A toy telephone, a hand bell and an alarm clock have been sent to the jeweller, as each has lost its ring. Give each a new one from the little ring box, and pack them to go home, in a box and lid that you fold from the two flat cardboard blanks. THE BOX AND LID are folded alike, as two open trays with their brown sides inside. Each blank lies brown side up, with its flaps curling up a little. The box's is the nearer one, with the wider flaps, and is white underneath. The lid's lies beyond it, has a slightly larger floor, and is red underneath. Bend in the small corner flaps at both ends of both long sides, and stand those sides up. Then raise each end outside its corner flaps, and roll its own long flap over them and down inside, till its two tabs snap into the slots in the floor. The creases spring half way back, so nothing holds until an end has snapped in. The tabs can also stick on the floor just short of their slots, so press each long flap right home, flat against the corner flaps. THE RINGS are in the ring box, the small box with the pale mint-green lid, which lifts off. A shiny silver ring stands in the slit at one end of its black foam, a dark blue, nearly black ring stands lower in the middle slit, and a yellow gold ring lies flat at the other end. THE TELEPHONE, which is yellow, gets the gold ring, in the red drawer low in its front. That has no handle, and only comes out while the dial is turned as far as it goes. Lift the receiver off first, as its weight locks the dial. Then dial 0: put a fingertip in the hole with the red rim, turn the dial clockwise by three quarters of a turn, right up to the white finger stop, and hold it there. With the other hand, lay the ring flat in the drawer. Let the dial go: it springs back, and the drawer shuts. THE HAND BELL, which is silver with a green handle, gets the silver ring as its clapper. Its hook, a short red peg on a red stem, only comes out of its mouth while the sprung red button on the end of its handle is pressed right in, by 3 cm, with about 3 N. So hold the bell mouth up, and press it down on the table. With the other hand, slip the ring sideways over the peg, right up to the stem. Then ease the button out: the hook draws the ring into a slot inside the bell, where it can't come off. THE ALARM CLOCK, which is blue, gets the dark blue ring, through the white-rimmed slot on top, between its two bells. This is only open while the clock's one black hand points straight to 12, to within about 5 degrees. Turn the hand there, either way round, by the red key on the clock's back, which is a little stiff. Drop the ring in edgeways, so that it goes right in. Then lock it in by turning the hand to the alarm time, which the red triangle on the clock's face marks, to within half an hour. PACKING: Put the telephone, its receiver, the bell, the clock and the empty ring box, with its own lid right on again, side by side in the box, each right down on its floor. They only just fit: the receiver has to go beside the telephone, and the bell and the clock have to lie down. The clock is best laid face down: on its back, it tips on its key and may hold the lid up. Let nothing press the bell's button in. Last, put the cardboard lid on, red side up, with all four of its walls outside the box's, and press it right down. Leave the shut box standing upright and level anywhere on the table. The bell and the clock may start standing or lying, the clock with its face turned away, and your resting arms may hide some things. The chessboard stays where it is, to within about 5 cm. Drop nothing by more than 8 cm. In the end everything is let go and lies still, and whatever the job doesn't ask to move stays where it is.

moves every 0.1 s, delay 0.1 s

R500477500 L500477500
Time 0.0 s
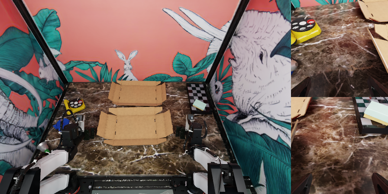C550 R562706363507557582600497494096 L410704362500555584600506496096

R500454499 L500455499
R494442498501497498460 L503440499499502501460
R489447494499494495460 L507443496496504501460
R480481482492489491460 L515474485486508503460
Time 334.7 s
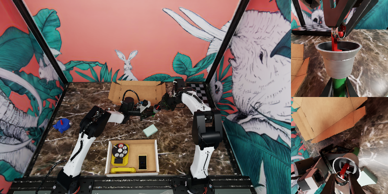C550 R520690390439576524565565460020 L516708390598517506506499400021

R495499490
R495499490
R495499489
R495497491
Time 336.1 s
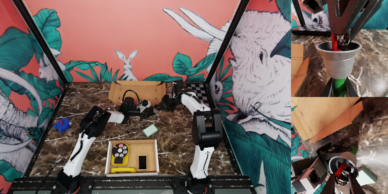C550 R520692389439576522564564458020 L516708390598517506506499400021

R498495497
R500498498
R500501498
R500501498
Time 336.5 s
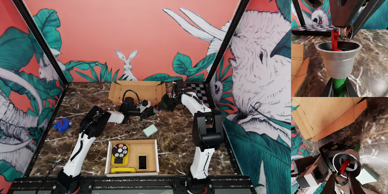C550 R519690388439576523564565459020 L516708390598517506506499400021

R500501498
R500501498
R500501498
R500501498
R500501498
R500501498
R500501498
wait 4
R500500502
R501501504
R502501506
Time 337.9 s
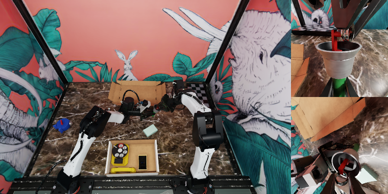C550 R519690388439576522564564458020 L516708390598517506506499400021

R503501508
R504501510
R503502512
R503504512
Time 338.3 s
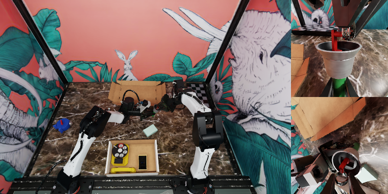C550 R519690388439576522564564458020 L516708390598517506506499400021

R503507511
R503508510
R503508510
R503507510
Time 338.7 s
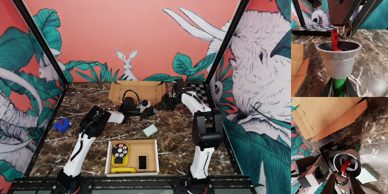C550 R519690389438576522564564458020 L516708390598517506506499400021

R503508511
R503507510
R503507510
R503506509
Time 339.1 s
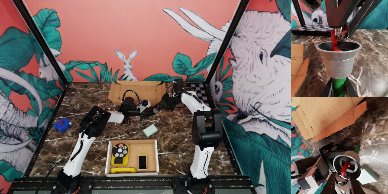C550 R519690389438576522564564458020 L516708390598517506506499400021

R503506509
R502506508
R502506508
R502505506
R501503506
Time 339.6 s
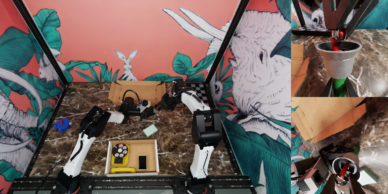C550 R520691390438576522564564458020 L516708390598517506506499400021

R501503506
R501503505
R501503505
R501503505
R501503505
R502503505
R501503505
R501503504
R501503503
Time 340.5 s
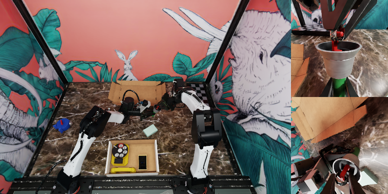C550 R520691391438576522564564459020 L516708390598517506506499400021

R501503503
R501503503
R501503503
R501503503
R501503503
R501502503
R501501503
R501499503
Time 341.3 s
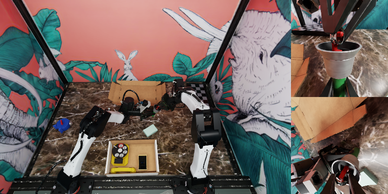C550 R520692391438576521564564459020 L516708390598517506506499400021

R502499503
R502499503
R502499503
R502499503
R502499503
R502500503
R501500503
R501500502500501499514
hold
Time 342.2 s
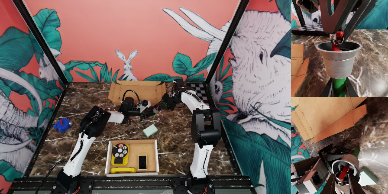C550 R520692391438575521564564459023 L516708390598517506506499400021

R500501500500500500500
R499503498499500500494
R499503497499500500509
R499503497499500500511
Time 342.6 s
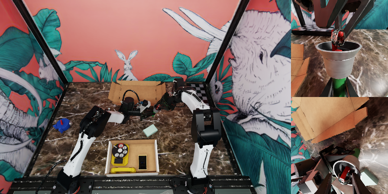C550 R520691392438575522564565459033 L516708390598517506506499400021

R499503497499500500508
R499503497
R499503497
R499503497
R499503497
R499503497
R503499497
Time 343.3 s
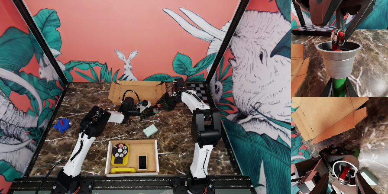C550 R520691392438575521564565459042 L516708390598517506506499400021

R506494498
R512488497
R518482496
R523474496
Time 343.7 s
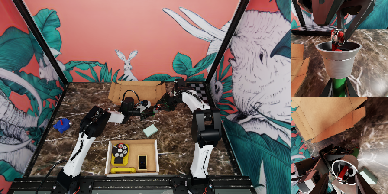C550 R521691391437575521564565458042 L516708390598517506506499400021

R524468496
R515471496
R506478494
R500485493
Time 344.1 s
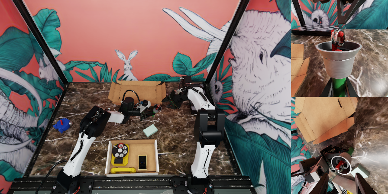C550 R529686392439576522564564456042 L516708390598517506506499400021

R498486495
R498486497
R498485498503498501500
R498485498503498501500
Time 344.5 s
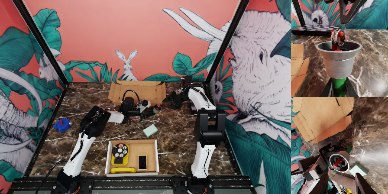C550 R530687391439576520564563456042 L516708390598517506506499400021

R498485498503498501500
R498485498
R498485498
R498485498
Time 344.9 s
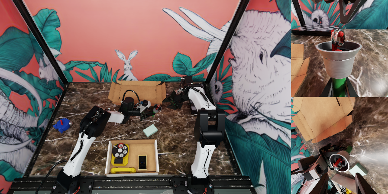C550 R530687391439576520564563457042 L516708390598517506506499400021

R498485499
R498486499
R499487500
R499489499
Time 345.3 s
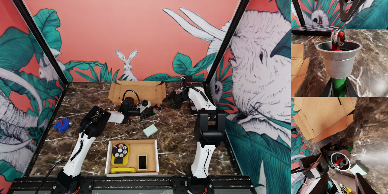C550 R529685391438576520564564457042 L516708390598517506506499400021

R499490499
R499490500
R499490500
R500490500
R500490500
R499490500
R499490500
R499490500
R500490500
R503486500 L501496501
R507482500 L502493501
R509478500 L502490501
R512478500 L503486501
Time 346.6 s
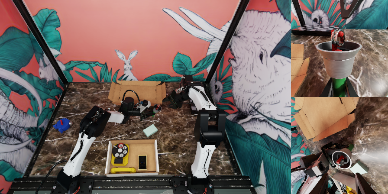C550 R530684391438576520564564458042 L516708390598517506506499400021

R513479499 L504483501
R512481497 L504480502
R511483496 L505477502
R511485496 L506474502
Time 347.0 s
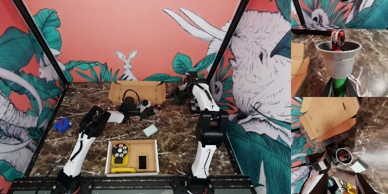C550 R534677392438575522564565459042 L516708390598518506507498400021

R511487496 L507471502503500499490
R512488497 L508467502504500498490
R511490497 L508464502505500497490
R511492498496500500500 L509461502505501496490
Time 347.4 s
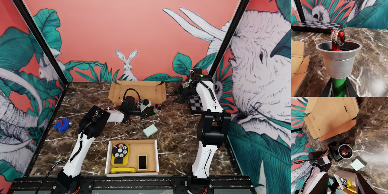C550 R537671391438575524564566461042 L516708390597521507508495400021

R511496498496500500500 L510458502506501496490
R511498498495500500500 L511454502507501495490
R508502497495499501500 L512451502508501494490
R505505498495499501500 L513448502509502494490
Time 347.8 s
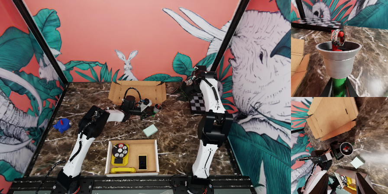C550 R541667391439575524565566461042 L516708390597524507509492401021

R501508498495499501500 L513445502509502493490
R500509499496500501500 L514442502510502492490
R500508500497500501500 L515439501511503492490
R500508501 L515435502512503491490
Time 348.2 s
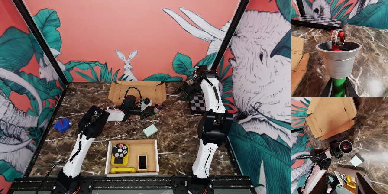C550 R542666391438575523565565460042 L516708390596526507510489401021

R500508501 L516432502513503490490
R500508501 L516431502513503490490
R500508501 L516430503513503490490
R500508501 L515430503513502490490
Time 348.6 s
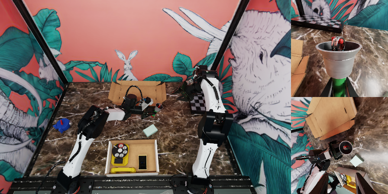C550 R542666391438575523565565460042 L518706390596528507510488401021

R500508501 L515429503514502489490
R501507501 L515428503514502489490
R501505500 L514430503514503489490
R501502500 L513431503514503489490
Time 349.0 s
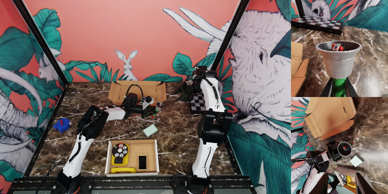C550 R542667391438575521564565459042 L519704390596528507510487401021

L513430503515503489490
L514428503515502488490
L513428503515502488490
L513429503516502488490
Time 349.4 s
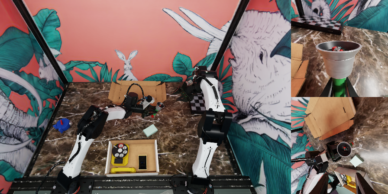C550 R542668391438575521564565459042 L519703390596529506511486401021

L513430503516503488490
L513428503516503488490
L513428503516503488490
L512429503516503488490
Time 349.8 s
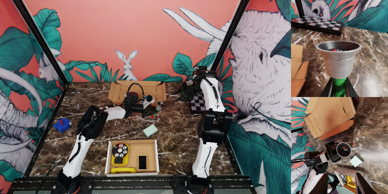C550 R542668391438575521564565459042 L519703390595529506511486402021

L512430503516503488490
L513427503516503488490
L513427503516503487490
L512427503517503487490
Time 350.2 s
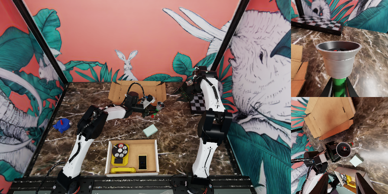C550 R542668391438575521564564459042 L520702390595530506511486402021

L512428503517503487490
L512429503517503487490
L512429503517503487490
L512429503517503487490
L512429503517503487490
L512429503517503487490
L511431503516502488490
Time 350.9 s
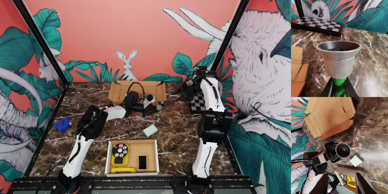C550 R542668391438575521564564459042 L520701390595529506510486402021

L508439504515502489490
L504452505512501490490
L502468504509501492490
L501478503507501494490
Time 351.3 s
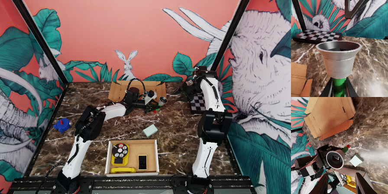C550 R542668391438575521564564459042 L523690390597524507509493401021

L501479503507501494490
L501479503507501494490
L501479503508501494490
L501479503508501494490
L501479503508501494490
L501479503508501494490
L501479503508501494490
L501480503507501495490
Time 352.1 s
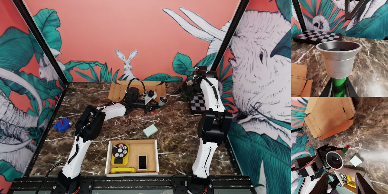C550 R542668391438575521564564459042 L523689390597523507508494401021

L500482503506501495490
L500485503505500496490
L500486503504500497490
L499488503504499498490
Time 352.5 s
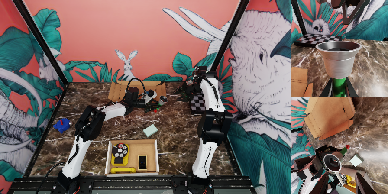C550 R542668391438575521564564459042 L523687390598520506507496400021

L499489503503499498490
L499489503503499498490
L499490503503499498490
L499490503503499498490
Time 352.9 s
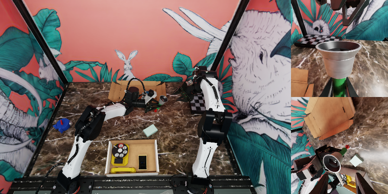C550 R542668391438575521564564459042 L523687390598520506507497400021

L499491503503499498490
L499491503503499498490
L499491503502499498490
L499491503
L499492503
L499492503
L499492503
L499492503
L499492502
L499492503
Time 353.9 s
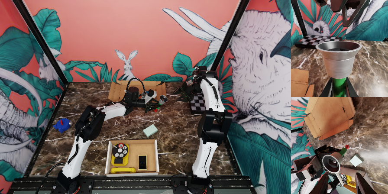C550 R542668391438575521564564459042 L523686390598519507507497400021

L499494502
L499495502
L499496502
L499496502
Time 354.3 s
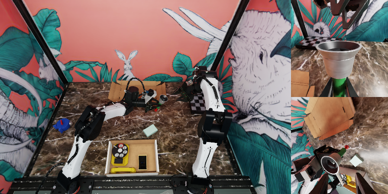C550 R542668391438575521564564459042 L523685390598518507507498400021

L498497502
L499496502
L499497501
L499497501
L499498501
L499498501
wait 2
R501501495503497495500 L493500488498498506490
R503502490507494490500 L488502474496495511490
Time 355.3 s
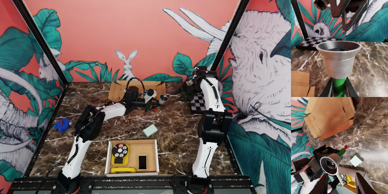C550 R542668391438575521564564459042 L523684390598518507507498400021

R504503489508494489500 L486504472495494513490
R506501485510493486500 L487508466495494516490
R507496485514492483500 L487518464494494520490
R505494487514493485500 L486528469492494519490
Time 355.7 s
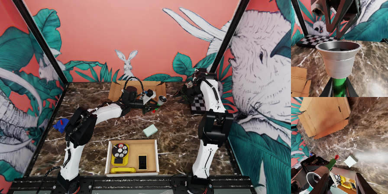C550 R543671388442579521571561464042 L520678381596526510512497401021

R505495486514492483500 L483530468492494522490
R505497487515491482500 L481530466492494524490
R505499489512493484500 L482529471493495522490
R506499488513492482500 L481527466495497523490
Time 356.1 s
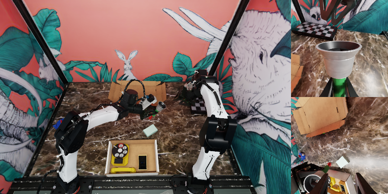C550 R544671384450583525579556475042 L517680373591540513517493402021

R507499488514491481500 L478528463495497526490
R506499489512493484500 L480531469495498523490
R507497489513492483500 L478529465495499525490
R508497489515492481500 L476531463495499527490
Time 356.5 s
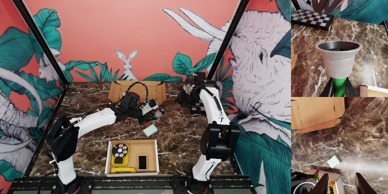C550 R546672379460587529588545487042 L513680362582556514520494402021

R507499490512493484500 L478530470496499524490
R507497489513492482500 L477526467497501525490
R509497490514492481500 L475524466498503527490
R509500485515491478500 L472522461499504530490
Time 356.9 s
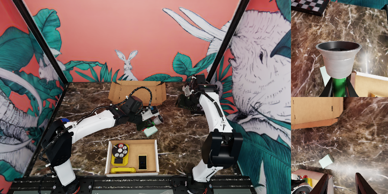C550 R547673375469589534594533498042 L509683352570570512521496402021

R510499484516490477500 L472517457500506530490
R512497486517490476500 L471516458502507530490
R513497488517490475500 L469517461503508531490
R511497494513494481500 L468519465503509531490
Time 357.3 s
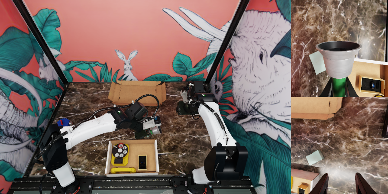C550 R548674369480589540598518510042 L506684341556583509516500401021

R508496500510497487500 L469519469503509529490
R507495504507500492500 L471518476502507525490
R505497503506500495500 L475524485501504520490
R503498501504500496500 L479527492500502516490
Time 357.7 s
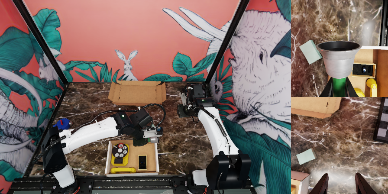C550 R550674367488588546598504517042 L502685331539592508507506400021

R503498501504500497500 L483529495500502513490
R503497501504501497500 L485531495499502512490
R502497501504501497500 L486532494499502511490
R502497501504501497500 L489530495499502510490
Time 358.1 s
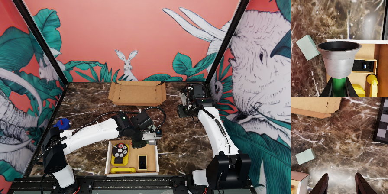C550 R550674368488588546598503518042 L499688329533594509506508400021

R503497501504501497500 L490529495499502509490
R502497501504501497500 L491528495499502509490
R502497501504501497500 L491527496499502509490
R502497501504501497500 L491525496499502509490
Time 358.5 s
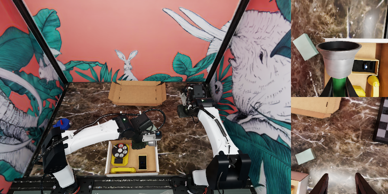C550 R550674368489588546598503518042 L499690329532594509505508400021

R502497501504501497500 L490523496499502509490
R502497501504501497500 L490523496498502509490
R502497500504501498500 L489523495498502510490
R502497500503501499500 L489523495498502510490
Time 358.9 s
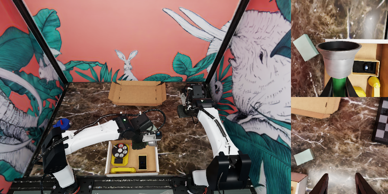C550 R550674368490587548598501518042 L499691329533594510505509401021

R501498501 L489523495498502510490
L489523495498502510490
L489523495498502510490
L489522495498502509490
